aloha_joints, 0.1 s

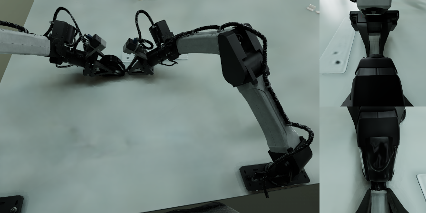R joints 30 150 116 -19 -46 -43, 462 3 17, 1 84 -55, 100 -2 -2, 23. L joints -19 142 101 -15 60 51, 464 84 39, -2 -91 -41, -100 2 1, 45. Camera -90 1 566, 55 -14 -83, -14 -99 7
[-0.333, 2.485, 1.769, -0.261, 1.047, 0.894, 0.48, 0.518, 2.617, 2.026, -0.331, -0.805, -0.744, 0.24]

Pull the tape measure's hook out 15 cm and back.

[-0.334, 2.489, 1.770, -0.259, 1.034, 0.898, 0.00, 0.513, 2.626, 2.027, -0.316, -0.825, -0.743, 0.00]
